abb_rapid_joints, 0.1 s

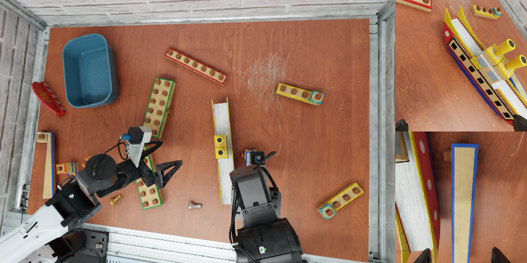R joints 20 74 53 -60 2 18, 223 -229 117, 15 2 -99, 3 -100 -2, 56. L joints -40 91 43 12 13 -26, 304 -3 122, 46 -68 -57, -49 -73 48, 93. Camera 318 -181 696, 9 17 -98, 7 -98 -17
T_ROB_R: MoveAbsJ [20.2,73.6,53.2,-60.5,2.3,18.0], vmax, fine, tool0;
T_ROB_R: g_MoveTo 56.0;
T_ROB_L: MoveAbsJ [-39.5,91.0,43.5,12.1,13.3,-26.0], vmax, fine, tool0;
T_ROB_L: g_MoveTo 93.4;

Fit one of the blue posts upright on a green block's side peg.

T_ROB_R: MoveAbsJ [24.9,64.3,47.6,-66.3,3.8,23.2], vmax, fine, tool0;
T_ROB_R: g_MoveTo 56.9;
T_ROB_L: MoveAbsJ [-38.1,90.3,49.8,-3.0,6.8,-23.3], vmax, fine, tool0;
T_ROB_L: g_MoveTo 93.6;
